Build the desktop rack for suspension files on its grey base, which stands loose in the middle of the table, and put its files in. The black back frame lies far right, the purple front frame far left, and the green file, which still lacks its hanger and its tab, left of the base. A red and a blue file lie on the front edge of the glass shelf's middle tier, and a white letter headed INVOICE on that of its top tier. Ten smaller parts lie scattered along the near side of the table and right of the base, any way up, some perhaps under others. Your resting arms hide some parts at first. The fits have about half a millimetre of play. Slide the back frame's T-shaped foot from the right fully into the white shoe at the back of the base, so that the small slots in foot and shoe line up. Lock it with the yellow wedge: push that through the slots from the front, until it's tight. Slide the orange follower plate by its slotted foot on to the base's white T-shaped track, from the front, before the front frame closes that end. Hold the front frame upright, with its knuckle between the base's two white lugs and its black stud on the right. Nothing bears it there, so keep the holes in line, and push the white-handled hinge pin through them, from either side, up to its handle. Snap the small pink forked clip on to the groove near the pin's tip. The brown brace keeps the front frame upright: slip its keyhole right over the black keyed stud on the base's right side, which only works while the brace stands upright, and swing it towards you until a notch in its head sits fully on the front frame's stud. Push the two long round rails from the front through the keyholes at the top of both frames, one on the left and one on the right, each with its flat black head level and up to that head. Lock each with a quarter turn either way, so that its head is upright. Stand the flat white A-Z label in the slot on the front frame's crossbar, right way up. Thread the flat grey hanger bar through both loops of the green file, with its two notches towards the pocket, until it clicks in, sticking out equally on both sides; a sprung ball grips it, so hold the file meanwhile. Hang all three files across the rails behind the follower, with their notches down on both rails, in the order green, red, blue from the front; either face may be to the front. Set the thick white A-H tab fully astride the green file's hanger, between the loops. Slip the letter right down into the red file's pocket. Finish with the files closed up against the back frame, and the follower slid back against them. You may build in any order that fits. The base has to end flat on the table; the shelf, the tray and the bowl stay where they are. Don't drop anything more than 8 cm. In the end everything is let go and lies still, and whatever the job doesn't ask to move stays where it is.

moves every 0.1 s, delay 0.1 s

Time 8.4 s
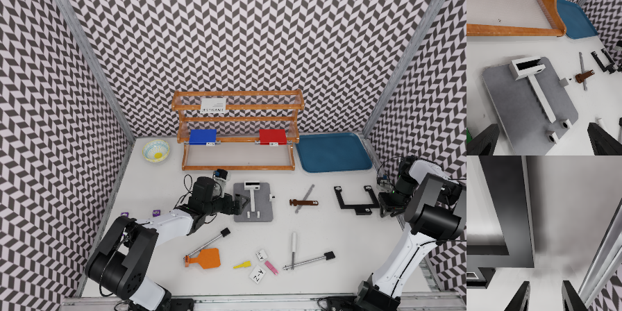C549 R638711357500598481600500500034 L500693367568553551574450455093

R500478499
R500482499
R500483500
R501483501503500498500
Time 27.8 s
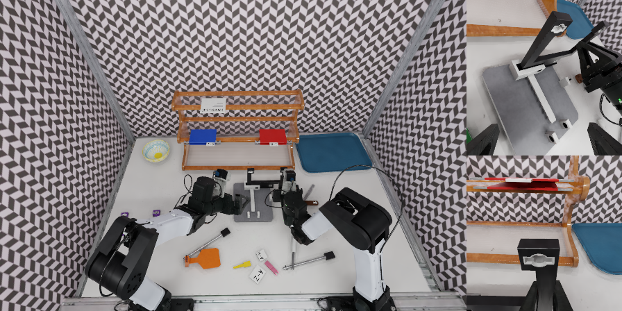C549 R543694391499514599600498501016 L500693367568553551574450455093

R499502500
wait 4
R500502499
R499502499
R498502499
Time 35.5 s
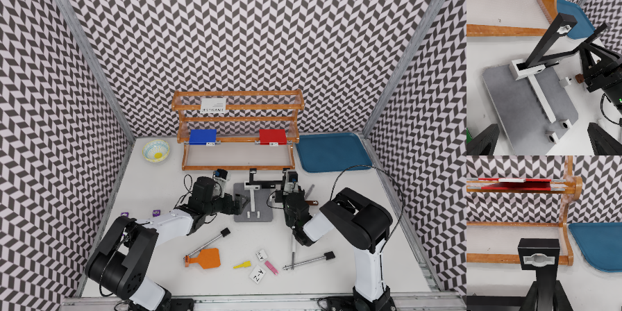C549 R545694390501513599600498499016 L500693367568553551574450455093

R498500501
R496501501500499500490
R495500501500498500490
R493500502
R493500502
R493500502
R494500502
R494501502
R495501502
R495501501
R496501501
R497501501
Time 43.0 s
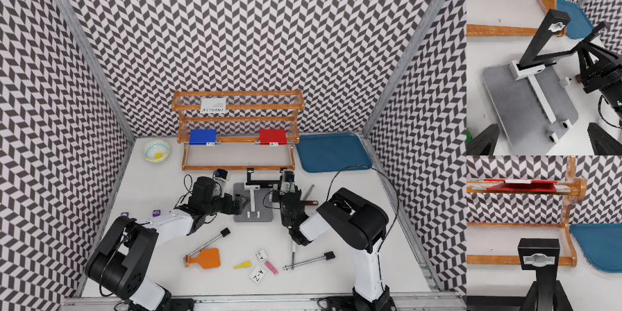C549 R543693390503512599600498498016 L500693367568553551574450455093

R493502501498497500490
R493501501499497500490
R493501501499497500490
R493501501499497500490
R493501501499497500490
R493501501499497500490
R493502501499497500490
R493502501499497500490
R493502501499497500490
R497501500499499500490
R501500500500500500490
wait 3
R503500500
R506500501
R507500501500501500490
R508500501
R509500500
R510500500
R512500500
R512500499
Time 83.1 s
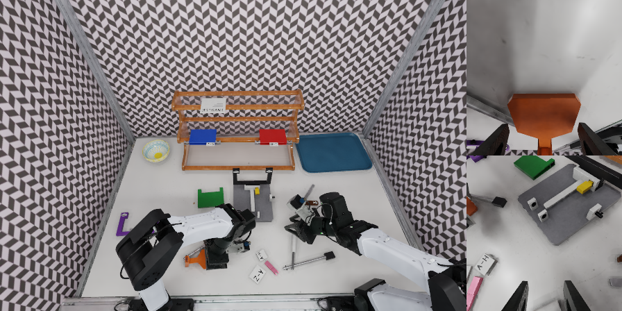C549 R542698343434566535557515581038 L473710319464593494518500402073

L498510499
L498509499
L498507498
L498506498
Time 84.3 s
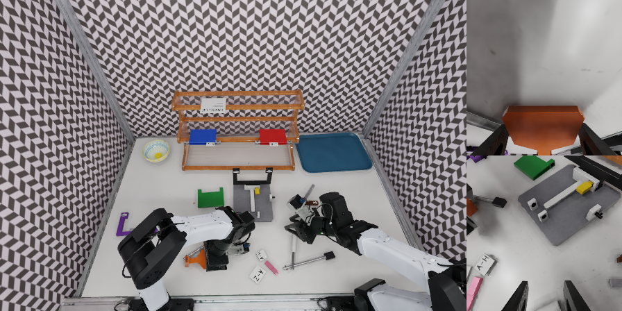C549 R542698344434566535557515581038 L473713319465593494518501402073

hold
L500500499499500500460
L500500499499500500460
L500500499499500500460
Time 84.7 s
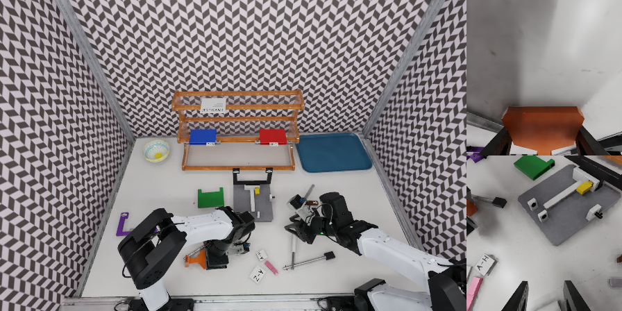C549 R542698344434566535557515581038 L473713319465593494518501402064

L500500499499500500460
L500500499499500500460
L501495500
L501490500500500499490
L501480500
L502471500
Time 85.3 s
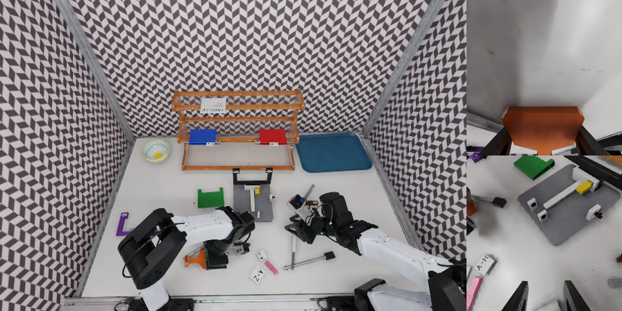C549 R542698344434566535557515580038 L472713319464593493518500402064

L507464505504498497490
L510461508506496494490
L513465511510494491490
L515469512512492489490
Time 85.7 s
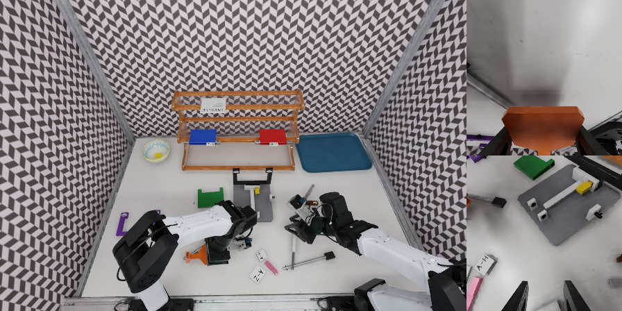C549 R542698344434566535557515580038 L475705321467594496519503402064

L519473515515490486490
L523474519518488484490
L526475522520487481490
L528474524522486480490
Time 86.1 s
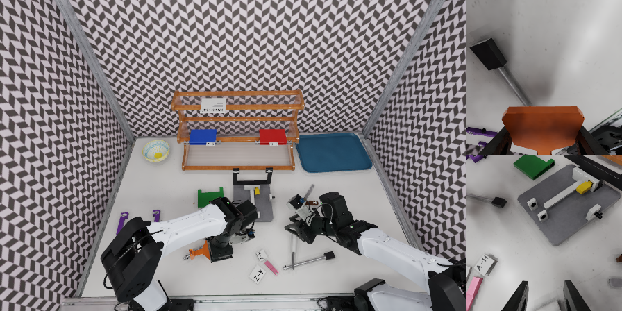C549 R542698344434566535557515580038 L480699324479598506529512405064

L528473525523485479490
L527474524523485479490
L525476524523484479490
L523477523523484479490
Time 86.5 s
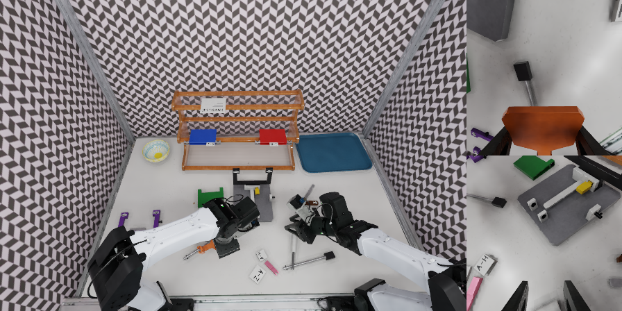C549 R542698344434566535557515580038 L486694329492597521540522411064

L523477524523484478490
L525475524523484477490
L525473525524483476490
L526471525524483476490
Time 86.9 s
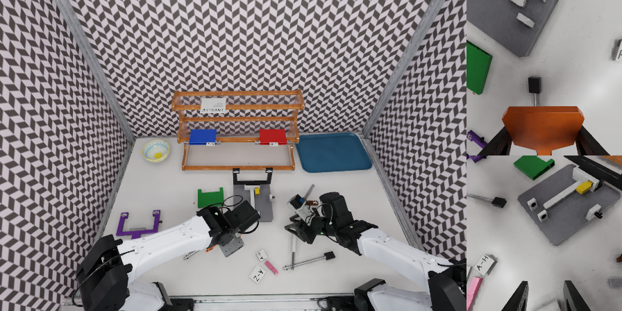C549 R542698344434566535557515580038 L491692332503593537554529421064

L525471526524482475490
L525469526524482474490
L524468526524482474490
L524467526525482473490
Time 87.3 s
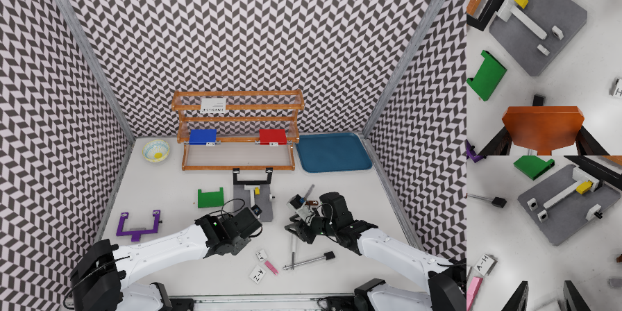C549 R542698344434566535557515580038 L496689336510584553568533434064

L523465526525482472490
L522464525525482472490
L522462525525481471490
L522461525525481470490
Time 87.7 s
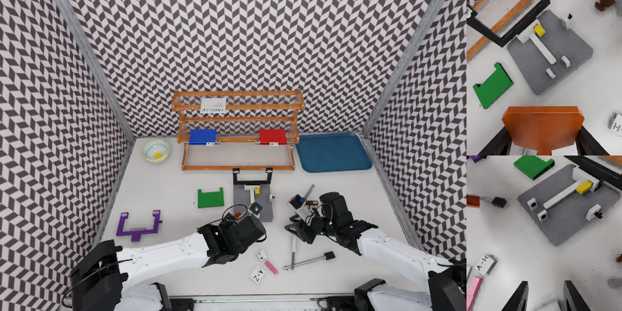C549 R542698344434566535557515580038 L501687340515572568580532449064

L520464524524481471490
L518467523523481472490
L515471520522482475490
L511473519521483477490
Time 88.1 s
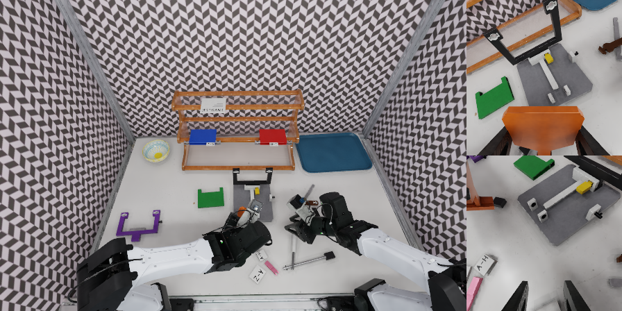C549 R542698344434566535557515580038 L506684344516555582590525465064

L513468518520484474490
L515462518520485470490
L514464517521485471490
L511470516520484474490
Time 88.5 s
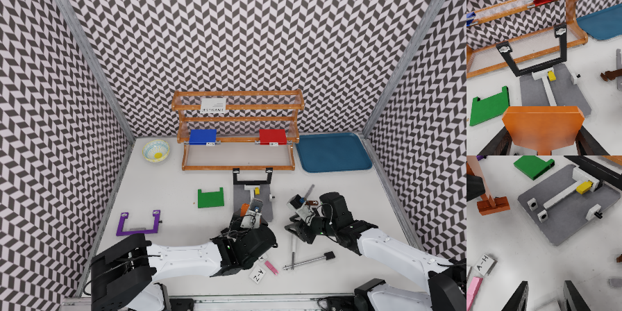C549 R542698344434566535557515580038 L509682348514540590596516478064

L507477514518484479490
L504480512516485482490
L503478511515487482490
L503477510514489483490
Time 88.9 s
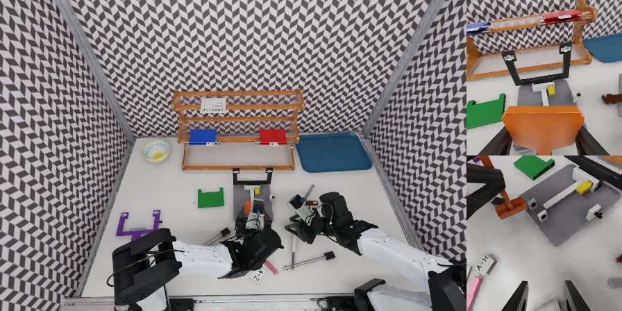C549 R542698344434566535557515580038 L512682351506526596599508491064

L501482508511491487490
L500486507509492492490
L499489506507493495490
L499488505506495495490
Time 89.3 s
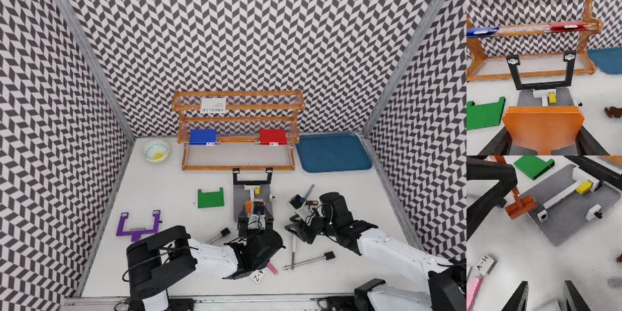C549 R542698344434566535557515580038 L513683353502521598600506496064

L499488505505496493490
L500488505505496492490
L500492505504497492490
L500494504504497493490
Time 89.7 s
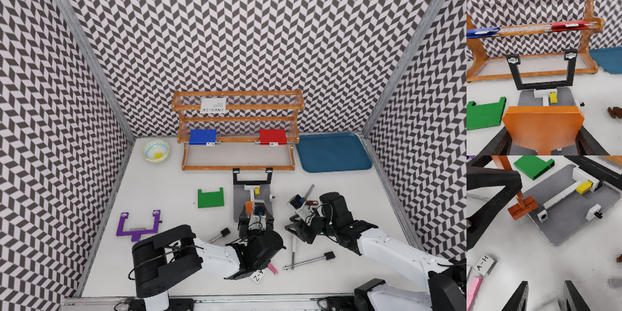C549 R542698344434566535557515580038 L513684353501520598600507497064

L500493504504497492490
L499491504504497493490
L498490504504497493490
L498488504504497493490
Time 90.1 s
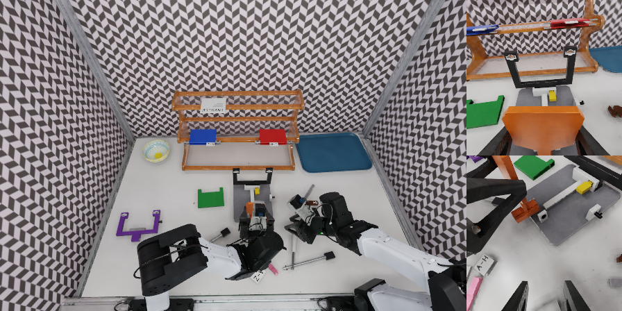C549 R542698344434566535557515580038 L513686354501519598600507497064

L498488504504497493490
L498488504504497493490
L498488503503497493490
L498489503503497494490
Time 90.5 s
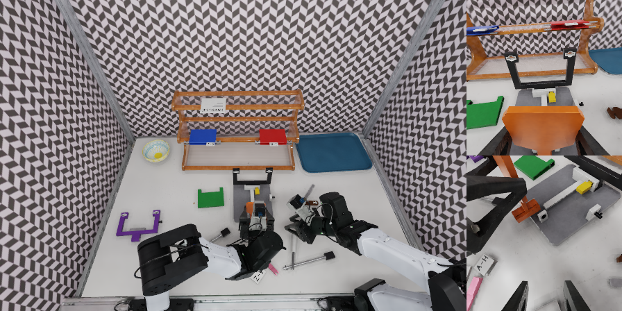C549 R542698344434566535557515580038 L513685354501518598600505498064

L498492502502498496490
L499493502502499496490
L500495501
L500496500
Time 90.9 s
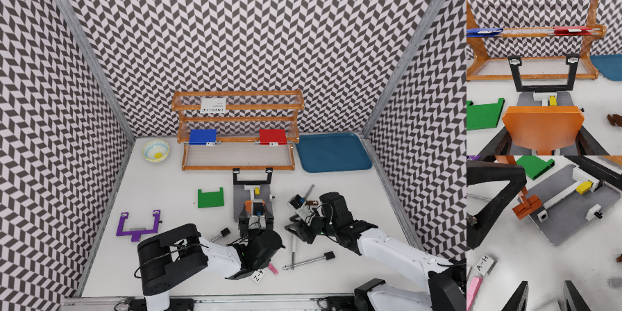C549 R542698344434566535557515580038 L513684355500516599600501500064

hold
hold
hold
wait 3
L501499499500500499490
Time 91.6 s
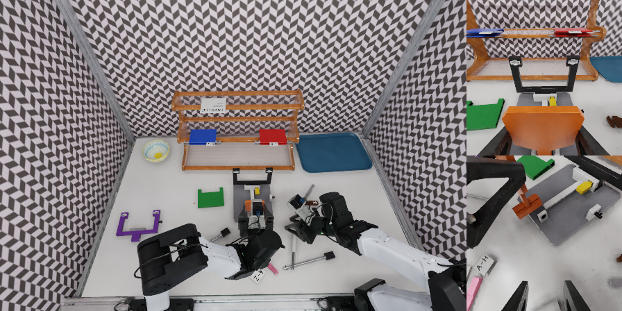C549 R542698344434566535557515580038 L513683355500516599600501500064

L502501498500499499490
L502503499
L502504499
L502505499
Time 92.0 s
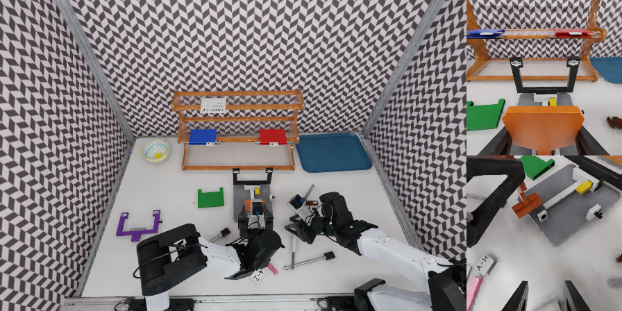C549 R542698344434566535557515580038 L512683355500516599600501500064

L502507499
L502507499
L502507499
L502507499
L502507499
L501506500
L501504500
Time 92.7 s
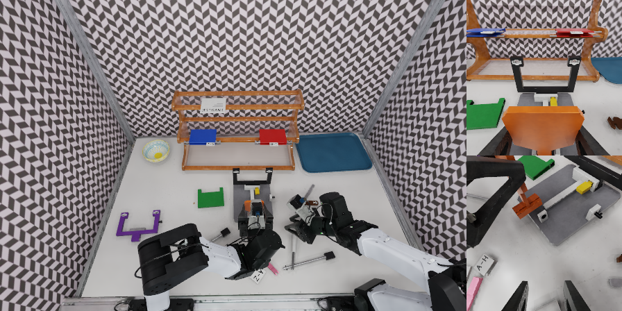C549 R542698344434566535557515581038 L512684355499516599600500501064

L501502500
L502501500
L502502500
L501503500
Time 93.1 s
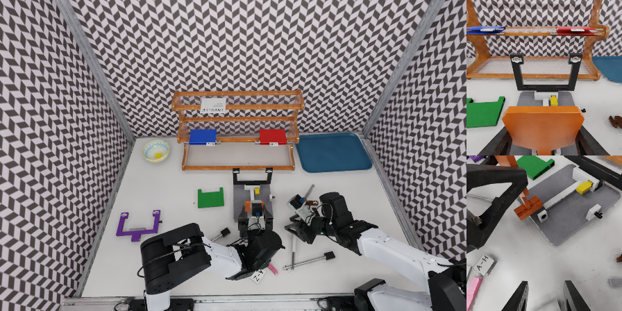C549 R542698344434566535557515581038 L512685355498516599600500502064

L501503500
L501504500
L501503500
hold
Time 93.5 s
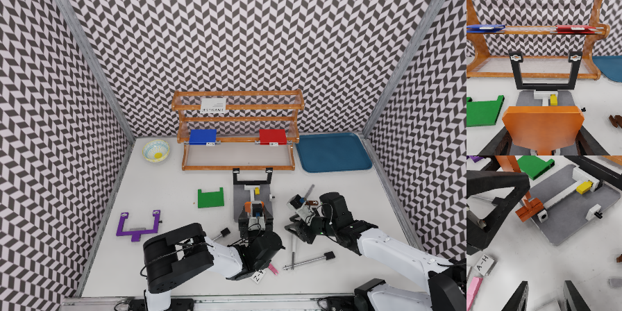C549 R542698344434566535557515581038 L513686355498516599600500502064

hold
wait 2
L500502501
L499504503
L500506503
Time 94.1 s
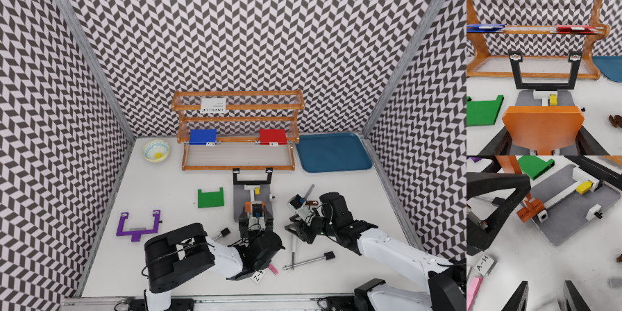C549 R542698344434566535557515581038 L513686355499515599600499502064

L501508502
L501508502
L501508502
L501505502
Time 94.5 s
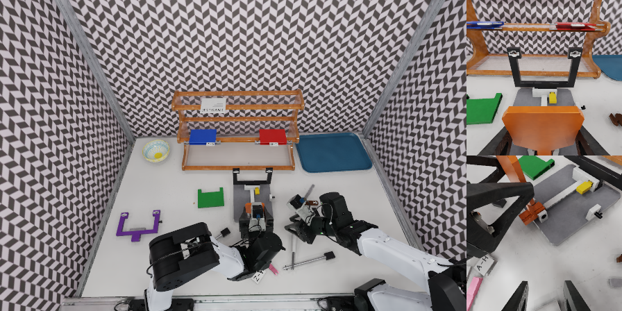C549 R542698344434566535557515581038 L513688355499515599600499502064

L500503502
hold
hold
L500502501
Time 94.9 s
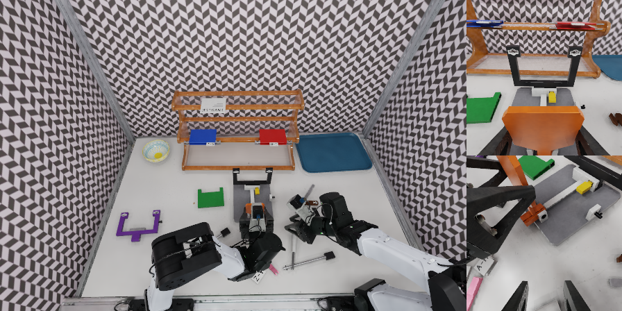C549 R542698344434566535557515581038 L513689355499515599600498502064

L500502501
L500502501
L500502501
hold
hold
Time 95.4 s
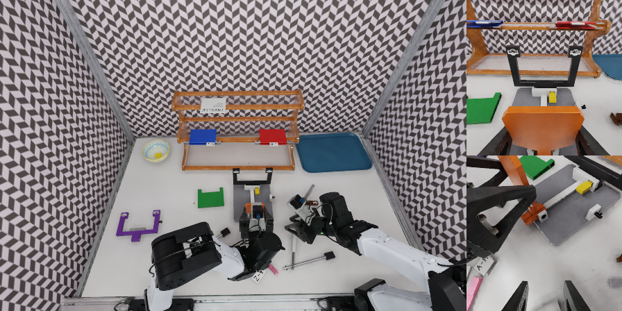C549 R542698344434566535557515581038 L513689355499515599600499501064

hold
hold
hold
L499500500
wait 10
L500500502
L500500503
L500500504
